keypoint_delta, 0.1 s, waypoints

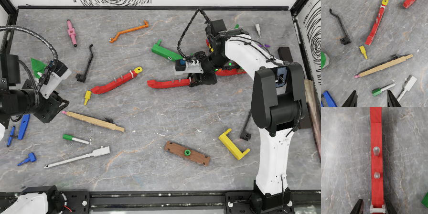R 121 825 416, -48 87 -10, -14 3 99, 27. L -261 658 273, 31 86 42, 79 1 -61, 37. Camera 853, 2 93 36, 100 -2 0

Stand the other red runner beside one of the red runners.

R536422475495505522516503532 L522544569501500495523492504
